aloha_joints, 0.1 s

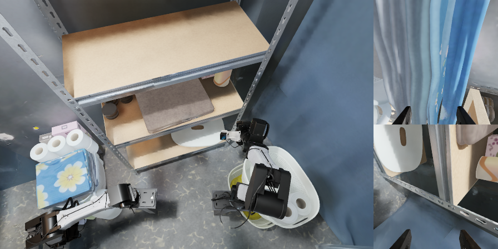R joints -13 74 26 5 -15 -104, 332 -258 680, 75 11 -66, 65 9 75, 55. L joints 115 182 103 -29 77 12, 4 618 383, 92 33 -22, 17 18 97, 51. Camera -123 -11 1549, 47 1 -88, 3 -100 0
[1.998, 3.177, 1.789, -0.504, 1.335, 0.214, 0.54, -0.226, 1.292, 0.455, 0.085, -0.269, -1.819, 0.58]

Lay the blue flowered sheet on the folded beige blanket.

[1.948, 3.072, 1.669, -0.113, 1.344, -0.081, 0.49, -0.226, 1.292, 0.455, 0.085, -0.269, -1.819, 0.59]
